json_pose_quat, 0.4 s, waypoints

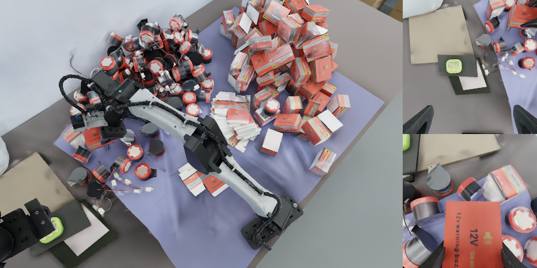R 507 97 105, 13 65 -75, 99 -12 6, 50. L 278 279 299, 46 1 -89, 0 -100 -2, 94. Camera 54 0 800, 37 -23 -90, -53 -85 0
{"right": {"position": [0.507, 0.097, 0.105], "rotation": [0.212, -0.694, -0.627, -0.284], "gripper": 0.050}, "left": {"position": [0.278, 0.279, 0.299], "rotation": [0.007, -0.972, 0.002, -0.236], "gripper": 0.094}}

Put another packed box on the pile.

{"right": {"position": [0.490, 0.081, 0.114], "rotation": [0.199, -0.724, -0.594, -0.290], "gripper": 0.045}}
